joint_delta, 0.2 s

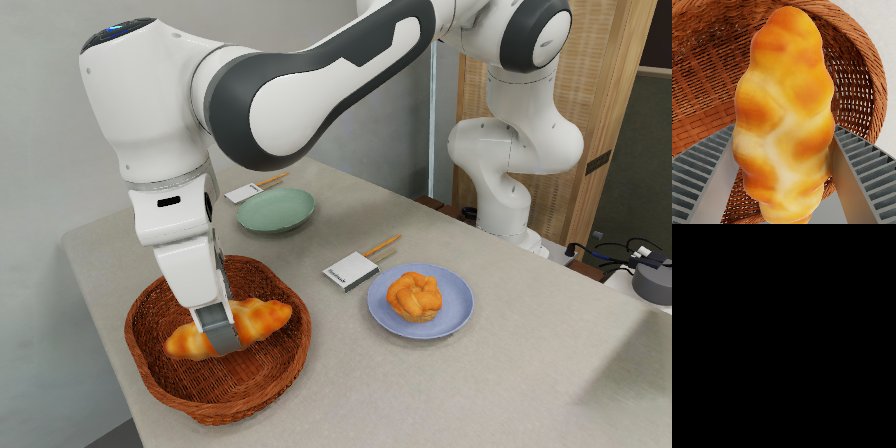R joints 28 21 -35 -86 13 104 -122, 661 -8 106, 1 2 -100, 36 93 2, 66. Camera 745 412 514, -47 -69 -56, -78 62 -11

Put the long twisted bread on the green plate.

R495518500527496481511498
